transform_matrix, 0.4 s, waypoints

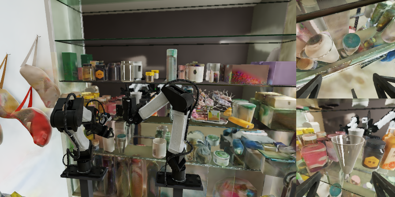R 293 75 369, 97 24 -2, 24 -97 1, 94. L 268 214 191, 70 -29 -65, -39 -92 -1, 94. Camera -650 -167 637, 97 12 -21, 12 -99 0
right matrix: 0.015 0.243 0.970 0.293 0.015 -0.970 0.242 0.075 1.000 0.011 -0.018 0.369; gripper: 0.094
left matrix: 0.598 -0.390 0.700 0.268 -0.261 -0.921 -0.290 0.214 0.758 -0.009 -0.652 0.191; gripper: 0.094

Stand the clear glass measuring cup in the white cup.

right matrix: -0.006 0.229 0.973 0.303 -0.005 -0.973 0.229 0.082 1.000 -0.003 0.007 0.375
left matrix: 0.568 -0.419 0.709 0.270 -0.273 -0.908 -0.318 0.209 0.776 -0.013 -0.630 0.194
